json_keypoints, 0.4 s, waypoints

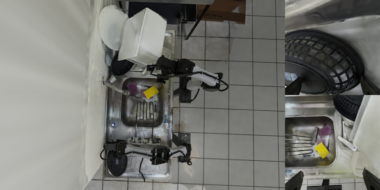R 267 -280 442, 49 -2 -87, -3 -100 1, 92. L 518 270 162, 22 40 -89, -9 -90 -42, 91. Camera 345 -62 1480, 0 -8 -100, -100 -4 0
{"right": {"points": [208.2, -277.5, 546.8, 269.0, -224.3, 441.9, 265.2, -336.1, 442.6]}, "left": {"points": [492.2, 222.7, 269.4, 513.2, 220.3, 138.9, 523.3, 320.4, 185.9]}}

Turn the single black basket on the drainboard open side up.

{"right": {"points": [208.3, -277.5, 546.8, 269.1, -224.3, 442.0, 265.3, -336.0, 442.7]}, "left": {"points": [492.2, 250.0, 262.4, 507.9, 245.5, 131.2, 518.2, 346.7, 176.0]}}
